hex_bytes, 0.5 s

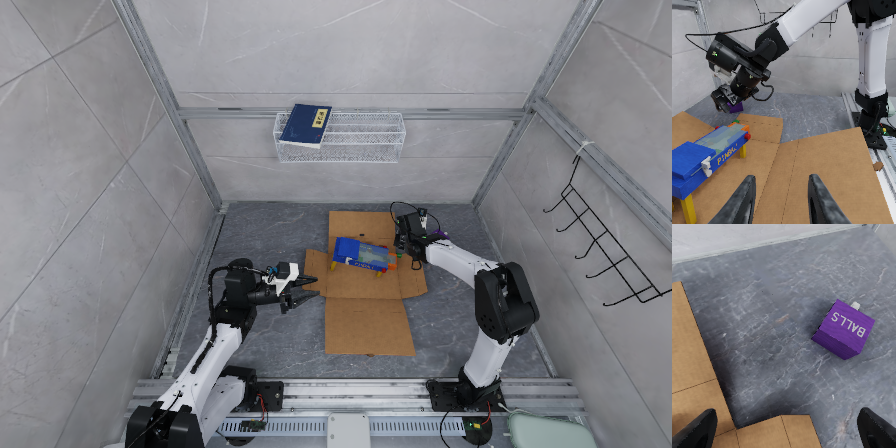R 290 781 577, 31 69 66, 93 -9 -35, 92. L -52 647 326, 98 8 19, 19 0 -98, 35. Camera 889, 1 77 64, 100 -1 0

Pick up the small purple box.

75C9449FD49F802AA804D8098067F5808804809A0E
